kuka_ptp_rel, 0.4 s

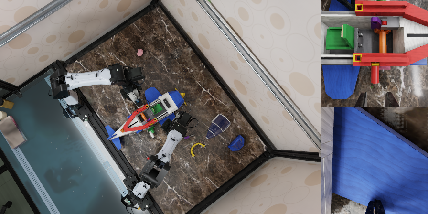R joints 23 122 85 -53 -19 6, 341 -107 25, -15 31 -94, 22 -91 -34, 2. L joints -23 98 79 -61 29 69, 291 96 160, -4 -50 -86, -100 8 -1, 22. Camera 262 -157 1346, 9 12 -99, 81 -59 0

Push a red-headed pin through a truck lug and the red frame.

R: PTP_REL {A1 -1.74, A2 -3.86, A3 5.71, A4 -10.32, A5 0.13, A6 -1.49}
R: GRIP(1.5)
L: PTP_REL {A1 0.07, A2 0.25, A3 0.63, A4 -0.53, A5 0.18, A6 0.56}
L: GRIP(20.4)
